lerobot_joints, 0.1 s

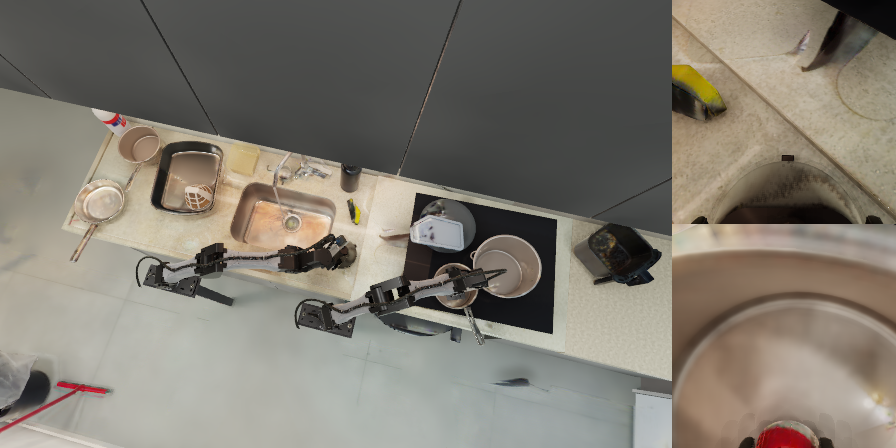R joints -62 128 99 -45 0 11, 233 -750 37, 14 -26 -96, -95 -30 -5, 29. L joints -73 144 122 -17 -23 -17, 262 -302 102, 59 -56 -57, -69 -72 -1, 71. Camera -70 -366 1477, 29 7 -95, 24 -97 0
{"right_j1.pos": -61.9, "right_j2.pos": 127.9, "right_j3.pos": 99.5, "right_j4.pos": -44.5, "right_j5.pos": 0.1, "right_j6.pos": 10.7, "right_grip.pos": 31, "left_j1.pos": -72.6, "left_j2.pos": 144.2, "left_j3.pos": 122.5, "left_j4.pos": -17.0, "left_j5.pos": -23.3, "left_j6.pos": -17.2, "left_grip.pos": 76}

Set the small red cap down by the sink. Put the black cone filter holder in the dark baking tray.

{"right_j1.pos": -61.7, "right_j2.pos": 128.3, "right_j3.pos": 98.1, "right_j4.pos": -44.2, "right_j5.pos": 0.2, "right_j6.pos": 10.4, "right_grip.pos": 0, "left_j1.pos": -72.3, "left_j2.pos": 144.4, "left_j3.pos": 122.5, "left_j4.pos": -16.7, "left_j5.pos": -22.3, "left_j6.pos": -16.3, "left_grip.pos": 33}
